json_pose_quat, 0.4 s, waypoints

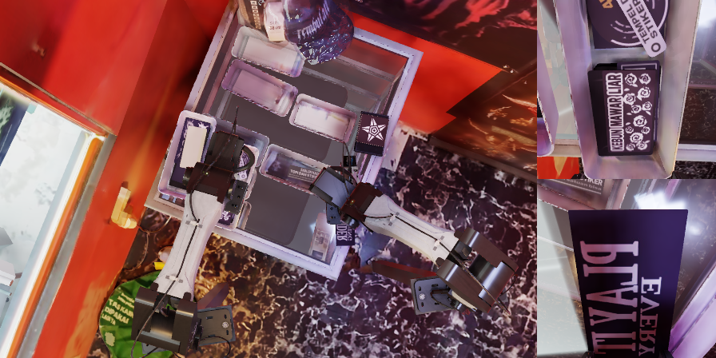R 215 -83 13, 0 0 -100, -12 -99 0, 37. L 282 183 102, -2 0 -100, -43 -90 1, 50. Camera 188 96 1333, 9 -1 -100, -14 -99 0
{"right": {"position": [0.215, -0.083, 0.013], "rotation": [0.000, -0.998, 0.061, 0.001], "gripper": 0.037}, "left": {"position": [0.282, 0.183, 0.102], "rotation": [0.003, 0.976, -0.220, -0.009], "gripper": 0.050}}

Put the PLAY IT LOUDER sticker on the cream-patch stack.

{"right": {"position": [0.214, -0.083, 0.021], "rotation": [0.000, -0.998, 0.060, 0.005], "gripper": 0.036}, "left": {"position": [0.282, 0.181, 0.104], "rotation": [0.012, 0.974, -0.226, 0.000], "gripper": 0.051}}
